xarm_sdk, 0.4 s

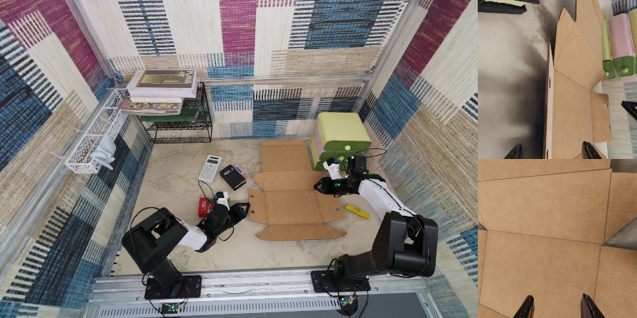R 335 -297 114, 44 39 -81, 10 -92 -39, 40. L 276 31 67, 63 -66 -40, 2 -50 86, 46. Camera -109 46 883, 63 0 -78, -3 -100 -3
right.set_servo_cartesian([334.8, -297.1, 114.5, -154.2, -26.5, -5.6])
right.set_gripper_position(361)
left.set_servo_cartesian([275.5, 30.8, 67.4, 114.7, -17.9, 35.6])
left.set_gripper_position(415)

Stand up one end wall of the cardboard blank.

right.set_servo_cartesian([288.7, -385.2, 101.0, -142.4, -22.9, -15.5])
right.set_gripper_position(364)
left.set_servo_cartesian([275.5, 30.9, 67.2, 114.7, -17.9, 35.6])
left.set_gripper_position(417)
